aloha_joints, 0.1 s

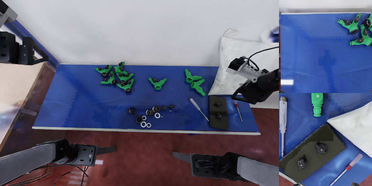R joints -16 83 72 -71 -6 -57, 269 -362 146, 15 7 -99, 66 -75 5, 56. L joints 12 76 98 -84 6 10, 275 357 304, 48 1 -88, 1 -100 -1, 92. Camera 58 -4 548, 42 6 -90, 7 -100 -4
[0.211, 1.323, 1.718, -1.460, 0.101, 0.181, 1.00, -0.277, 1.447, 1.260, -1.242, -0.099, -0.996, 0.61]

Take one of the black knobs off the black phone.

[0.211, 1.323, 1.718, -1.460, 0.101, 0.181, 1.00, -0.247, 1.502, 1.202, -1.193, -0.051, -1.162, 0.57]
